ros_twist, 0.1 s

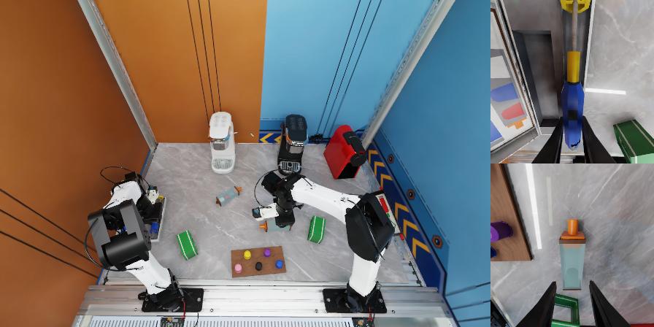R 265 -78 67, 1 0 -100, 100 9 1, 47. L 267 432 48, 0 -2 -100, 9 -100 2, 25. Camera -123 59 877, 64 1 -76, 1 -100 0

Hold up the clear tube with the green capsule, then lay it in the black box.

right_twist: {linear: {x: 0.000, y: 0.000, z: 0.000}, angular: {x: 0.00, y: 0.00, z: 0.00}}
right_gripper: {position: 0.047}
left_twist: {linear: {x: 0.000, y: 0.000, z: 0.000}, angular: {x: 0.00, y: 0.00, z: 0.00}}
left_gripper: {position: 0.000}
